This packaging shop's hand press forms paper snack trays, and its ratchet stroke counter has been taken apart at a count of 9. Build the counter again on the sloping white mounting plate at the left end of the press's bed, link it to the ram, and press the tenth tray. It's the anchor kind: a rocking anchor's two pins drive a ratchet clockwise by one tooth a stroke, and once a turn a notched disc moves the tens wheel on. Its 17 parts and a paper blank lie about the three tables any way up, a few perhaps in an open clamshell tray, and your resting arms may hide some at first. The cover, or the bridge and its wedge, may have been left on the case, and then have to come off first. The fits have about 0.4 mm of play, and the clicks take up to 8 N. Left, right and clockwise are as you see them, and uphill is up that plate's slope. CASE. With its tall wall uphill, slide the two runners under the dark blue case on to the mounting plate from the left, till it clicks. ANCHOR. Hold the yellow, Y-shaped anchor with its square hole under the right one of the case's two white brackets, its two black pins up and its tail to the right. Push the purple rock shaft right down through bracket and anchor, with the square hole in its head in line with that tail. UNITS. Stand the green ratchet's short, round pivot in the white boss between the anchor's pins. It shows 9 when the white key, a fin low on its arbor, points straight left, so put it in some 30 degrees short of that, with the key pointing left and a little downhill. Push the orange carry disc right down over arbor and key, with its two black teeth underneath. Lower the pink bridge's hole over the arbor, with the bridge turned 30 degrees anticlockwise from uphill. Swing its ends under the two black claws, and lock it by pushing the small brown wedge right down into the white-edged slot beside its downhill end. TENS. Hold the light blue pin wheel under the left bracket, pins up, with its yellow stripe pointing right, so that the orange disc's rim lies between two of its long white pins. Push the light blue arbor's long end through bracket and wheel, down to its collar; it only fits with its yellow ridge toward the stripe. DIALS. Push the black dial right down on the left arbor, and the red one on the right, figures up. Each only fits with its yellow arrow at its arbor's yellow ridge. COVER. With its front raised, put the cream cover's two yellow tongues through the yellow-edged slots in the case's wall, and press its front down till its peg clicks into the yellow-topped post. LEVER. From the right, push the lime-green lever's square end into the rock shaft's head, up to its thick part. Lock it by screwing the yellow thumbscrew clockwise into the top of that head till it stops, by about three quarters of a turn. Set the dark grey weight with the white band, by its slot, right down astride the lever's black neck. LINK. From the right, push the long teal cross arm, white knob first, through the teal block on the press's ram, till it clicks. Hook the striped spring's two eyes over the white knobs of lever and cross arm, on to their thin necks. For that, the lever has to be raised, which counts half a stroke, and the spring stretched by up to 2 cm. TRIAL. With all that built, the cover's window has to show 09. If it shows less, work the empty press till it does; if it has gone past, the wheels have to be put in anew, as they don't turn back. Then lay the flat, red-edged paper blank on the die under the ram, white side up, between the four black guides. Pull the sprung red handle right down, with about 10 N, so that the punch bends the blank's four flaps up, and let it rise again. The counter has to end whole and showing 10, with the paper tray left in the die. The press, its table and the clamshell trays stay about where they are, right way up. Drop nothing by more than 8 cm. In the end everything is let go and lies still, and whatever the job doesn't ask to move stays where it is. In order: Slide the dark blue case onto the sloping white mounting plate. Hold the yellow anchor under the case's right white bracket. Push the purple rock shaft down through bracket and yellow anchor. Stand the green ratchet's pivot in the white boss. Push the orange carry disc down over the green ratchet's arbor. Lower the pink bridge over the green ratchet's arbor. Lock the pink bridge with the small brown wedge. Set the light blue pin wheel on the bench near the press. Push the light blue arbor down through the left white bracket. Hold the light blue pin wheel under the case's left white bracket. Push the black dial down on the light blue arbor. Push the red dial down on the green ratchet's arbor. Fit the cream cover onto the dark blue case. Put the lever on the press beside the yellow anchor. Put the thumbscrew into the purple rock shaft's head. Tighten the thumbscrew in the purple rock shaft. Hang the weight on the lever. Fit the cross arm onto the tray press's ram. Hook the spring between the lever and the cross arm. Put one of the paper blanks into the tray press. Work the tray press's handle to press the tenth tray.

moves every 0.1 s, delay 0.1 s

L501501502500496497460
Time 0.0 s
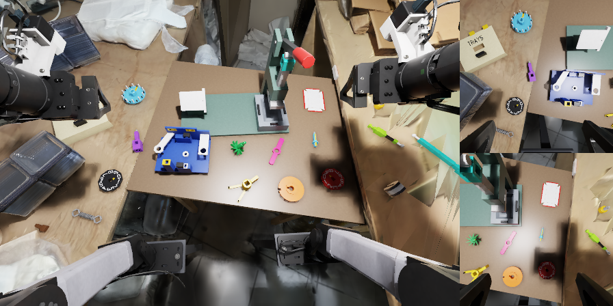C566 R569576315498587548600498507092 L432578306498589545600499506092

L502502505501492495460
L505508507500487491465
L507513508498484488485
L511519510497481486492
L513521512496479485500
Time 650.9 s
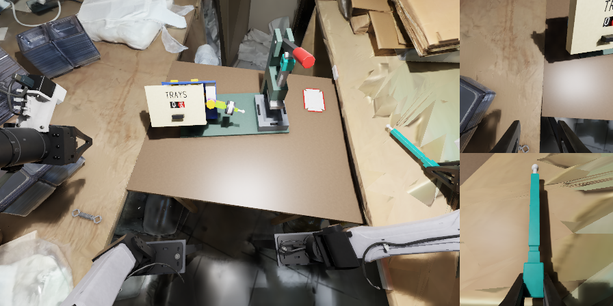C566 R644628296470575559589500546018 L422595298504584553600500492040

hold
R501502501
R501504501
R501504500
R501504500
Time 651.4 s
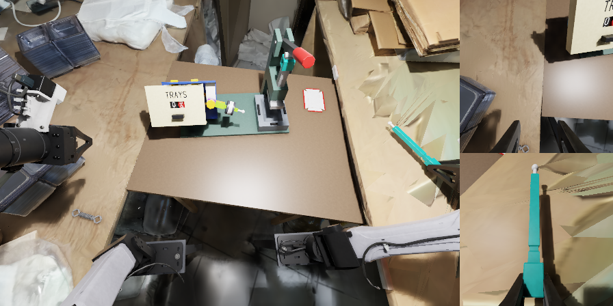C566 R644626297469573561589500545018 L422595298504584553600500492040

R501504500
R501504500
R501504500
R501504499
R500504499
R500504500
R500504500
R500504500
R500503499
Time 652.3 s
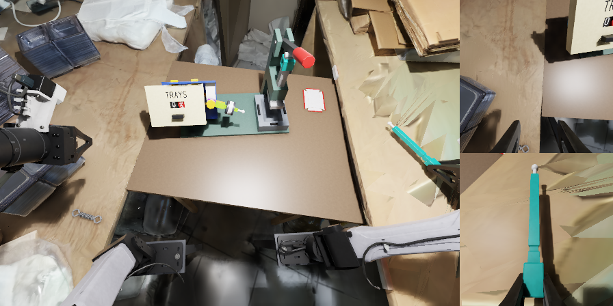C566 R644627297469573561589499546018 L422595298504584553600500492040

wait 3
R507500507503501495490
R513500514506501491490
R519499526510500486490
R520497536514499483490
R516494545516497482490
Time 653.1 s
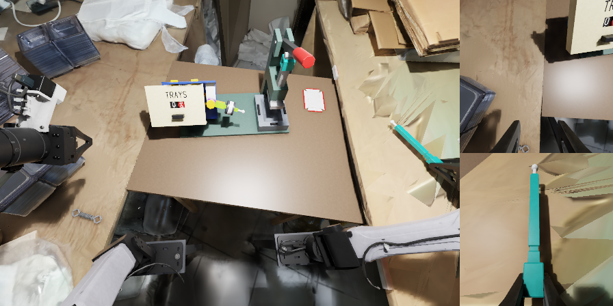C566 R647627300474572564588491546018 L422595298504584553600500492040

R513490550518495481490
R512487539516497484490
R509482540517496484490
R506479542518496483490
R504479534515497486490
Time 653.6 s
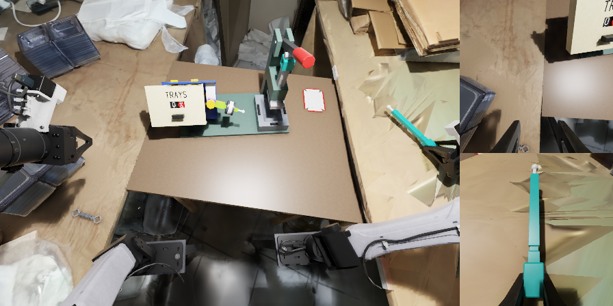C566 R650628315480564574582469549019 L422595298504584553600500492040

R499474538517495485490
R499466540519494483490
R499468532517495485490
R495463535518493484490
R492460537520492483490
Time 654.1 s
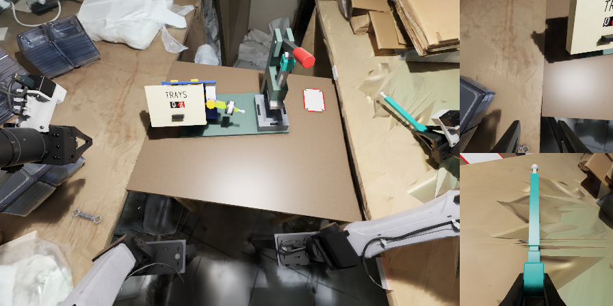C566 R648627327480555581573454550018 L422595298504584553600500492040

R493463529517494485490
R488460531519493485490
R485456533521491484490
R489460526518493486490
R484457528519491485490
